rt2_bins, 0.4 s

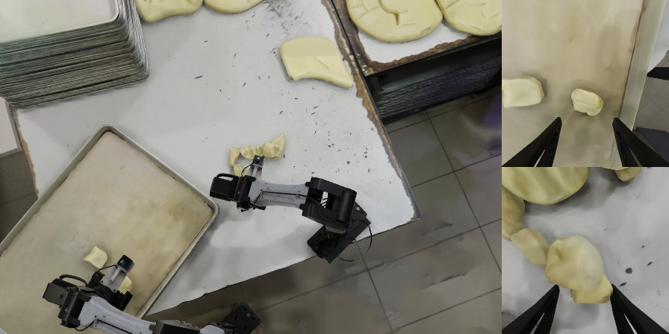R 262 -110 22, 12 -17 -98, -87 -50 -1, 71. L 305 350 124, 4 -20 -98, -97 -24 1, 71. Camera 96 46 1459, 15 -15 -98, -68 -73 0

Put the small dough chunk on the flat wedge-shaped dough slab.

0 128 128 129 128 128 128 67 128 128 128 128 128 128 61
